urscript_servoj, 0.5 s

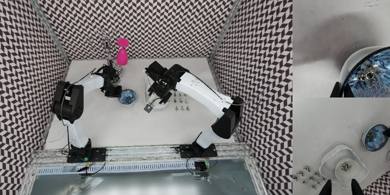R joints 46 88 88 -73 -2 -99, 223 -67 222, 16 23 -96, 55 79 28, 30. L joints -19 106 70 -39 14 -12, 354 144 56, 13 -31 -94, -16 -94 29, 8. Camera -184 -2 891, 53 -3 -85, -4 -100 1
servoj([0.7951, 1.5406, 1.5390, -1.2803, -0.0386, -1.7275]) # right
rq_move(171) # right
servoj([-0.3294, 1.8525, 1.2239, -0.6884, 0.2492, -0.2139]) # left
rq_move(233) # left

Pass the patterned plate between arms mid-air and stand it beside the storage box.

rq_move(172) # right
servoj([-0.3301, 1.8462, 1.2253, -0.6984, 0.2450, -0.2127]) # left
rq_move(183) # left
